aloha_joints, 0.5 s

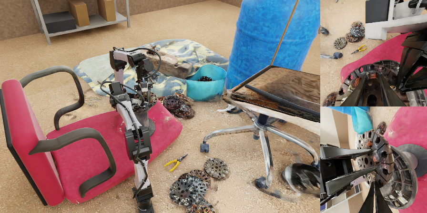R joints 96 92 96 -49 39 115, 58 6 326, 55 63 -55, -27 -49 -83, 0. L joints -68 100 114 -65 19 22, 113 -5 328, -6 -68 -73, -99 12 -2, 27. Camera -88 -1002 1112, 21 75 -63, 96 -27 0
[-1.195, 1.741, 1.992, -1.131, 0.326, 0.389, 0.30, 1.682, 1.605, 1.672, -0.847, 0.681, 1.999, 0.00]

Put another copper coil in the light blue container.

[-1.190, 1.734, 1.979, -1.119, 0.328, 0.395, 0.00, 1.674, 1.618, 1.643, -0.862, 0.680, 1.989, 0.00]
